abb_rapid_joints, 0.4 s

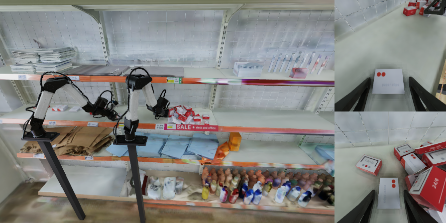R joints -39 103 31 31 -24 -21, 340 -495 25, 79 -11 -60, -12 -99 2, 58. L joints -59 123 60 28 -7 -5, 288 -128 22, 52 -63 -58, -77 -64 0, 76. Camera -758 -599 666, 87 6 -49, 7 -100 0
T_ROB_R: MoveAbsJ [-38.8,103.1,30.5,31.0,-24.4,-21.5], vmax, fine, tool0;
T_ROB_R: g_MoveTo 57.9;
T_ROB_L: MoveAbsJ [-58.8,123.2,59.6,28.2,-7.3,-5.2], vmax, fine, tool0;
T_ROB_L: g_MoveTo 76.3;

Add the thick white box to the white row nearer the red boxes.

T_ROB_R: MoveAbsJ [-39.0,103.7,30.2,29.9,-24.5,-22.6], vmax, fine, tool0;
T_ROB_R: g_MoveTo 58.1;
T_ROB_L: MoveAbsJ [-58.8,123.2,59.6,27.8,-7.5,-5.4], vmax, fine, tool0;
